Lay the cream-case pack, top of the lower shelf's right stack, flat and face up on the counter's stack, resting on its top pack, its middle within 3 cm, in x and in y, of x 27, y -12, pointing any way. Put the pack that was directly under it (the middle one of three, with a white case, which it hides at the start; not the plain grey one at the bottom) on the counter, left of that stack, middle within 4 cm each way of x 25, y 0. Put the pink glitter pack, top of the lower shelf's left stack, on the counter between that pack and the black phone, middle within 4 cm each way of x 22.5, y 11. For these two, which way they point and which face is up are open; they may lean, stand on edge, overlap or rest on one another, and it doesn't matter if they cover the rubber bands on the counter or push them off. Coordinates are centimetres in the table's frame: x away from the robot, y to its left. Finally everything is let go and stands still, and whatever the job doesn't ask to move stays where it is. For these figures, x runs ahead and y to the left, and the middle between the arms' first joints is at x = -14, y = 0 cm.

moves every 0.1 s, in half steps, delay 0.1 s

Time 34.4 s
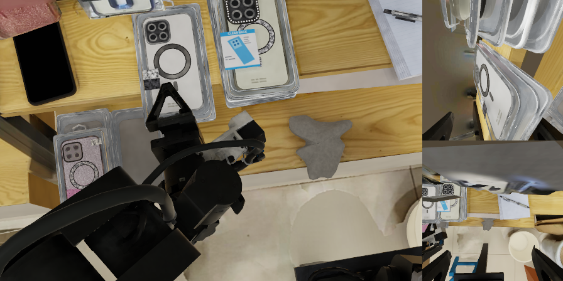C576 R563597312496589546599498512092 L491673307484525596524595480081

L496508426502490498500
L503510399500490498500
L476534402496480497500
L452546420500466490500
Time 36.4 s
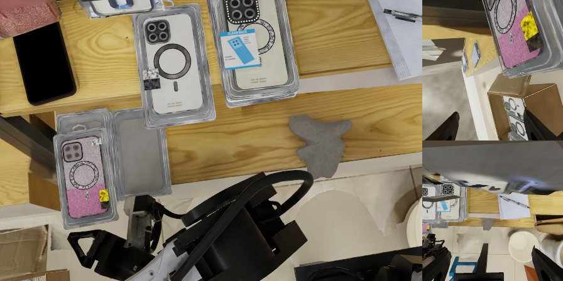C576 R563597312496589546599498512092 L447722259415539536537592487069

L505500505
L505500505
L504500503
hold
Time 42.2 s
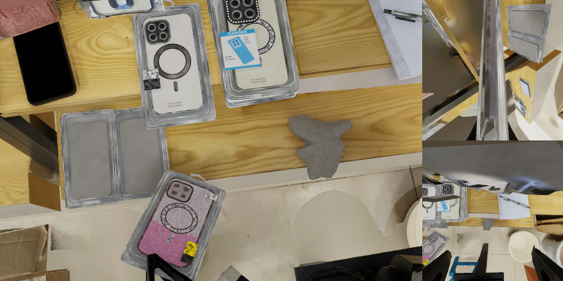C576 R563597312496589546599498512092 L482668250457538582486587452014

L463386491508458445490
L463408544521458453490
L467420598535458464490
L483470643539466485490
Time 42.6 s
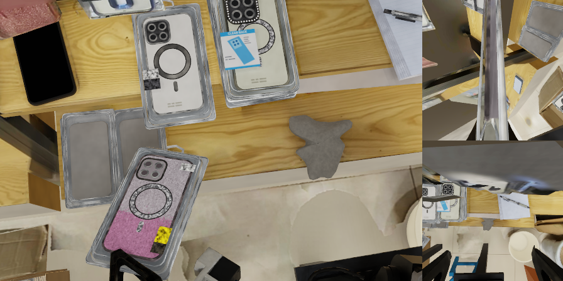C576 R563597312496589546599498512092 L475651254451542576514590459014

L501508667538476501490
L497530668527482519490
L484536660516486534490
L480536625504492533490
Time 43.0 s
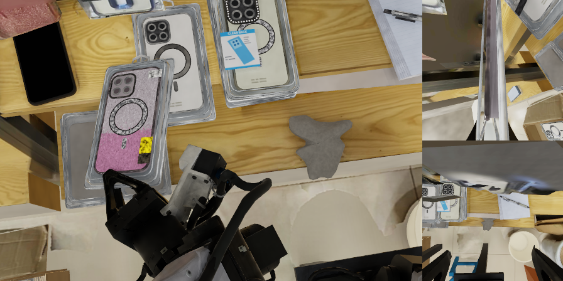C576 R563597312496589546599498512092 L471656284436531570531594487014

L482536594496498534490
L485534560488502530490
L480536539482502529490
L484528519481502525514
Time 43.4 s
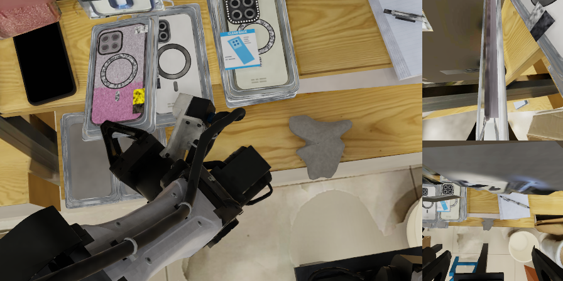C576 R563597312496589546599498512092 L468662296431524569524597490014

L490520508484502519507
L508516514496508497520
L518520522504512478513
L508524514498516479524
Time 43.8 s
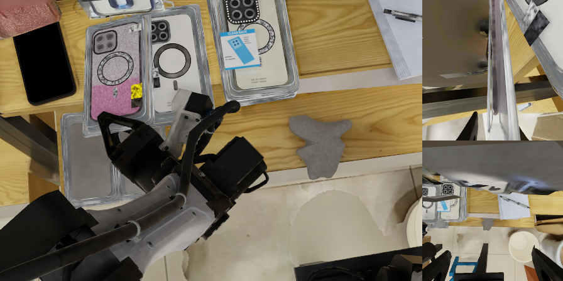C576 R563597312496589546599498512092 L469664299434524571526596493035

L499528504491516484517
L493538497483516493524
L493544495483514495517
L493540497482512497522
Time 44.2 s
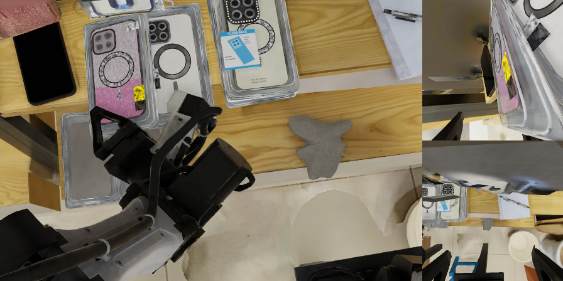C576 R563597312496589546599498512092 L467667299440528575534594493067

L493538497484510499514
L498528500486508499506
L506522501488508500500
L509518504490506498500
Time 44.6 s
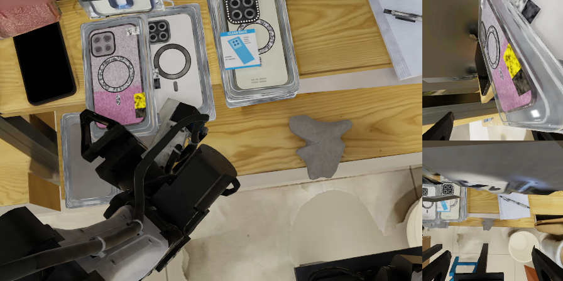C576 R563597312496589546599498512092 L465670298441530575534594489081

L509516504493506497500
L509516504493504497500
L509516504493504497500
L507514505493504497500
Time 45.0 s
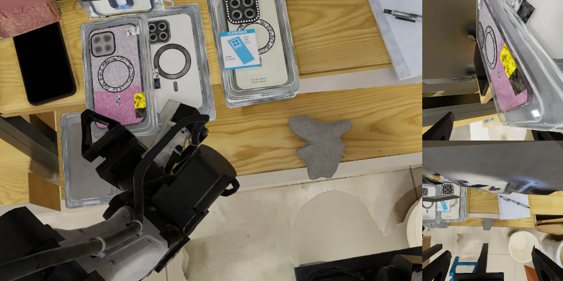C576 R563597312496589546599498512092 L466671298442531575534593488081

L505512505494502497500
L505508505
L506504503
L503500505
